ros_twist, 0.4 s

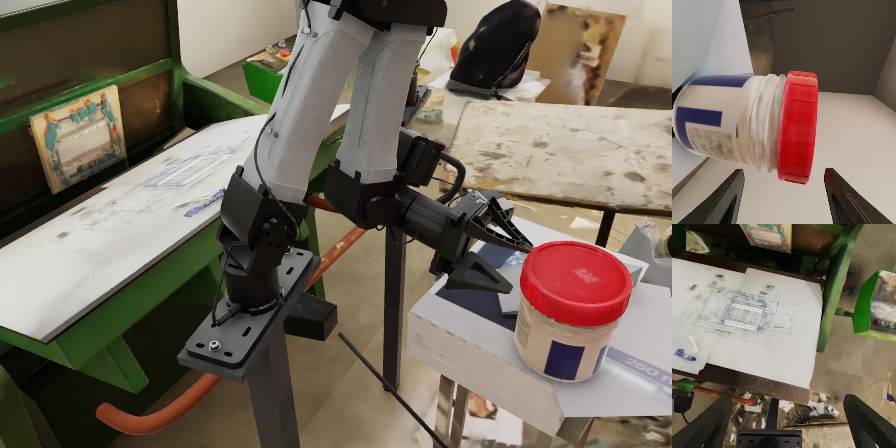R 279 -352 416, 48 0 -88, 2 -100 1, 92. L -279 165 132, -95 24 -18, -18 1 98, 68. Camera -283 706 559, 33 -75 -58, -93 -37 -4

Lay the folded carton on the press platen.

right_twist: {linear: {x: 0.000, y: 0.000, z: 0.000}, angular: {x: 0.00, y: 0.00, z: 0.00}}
right_gripper: {position: 0.092}
left_twist: {linear: {x: 0.074, y: 0.002, z: 0.044}, angular: {x: 0.01, y: 0.00, z: 0.13}}
left_gripper: {position: 0.092}
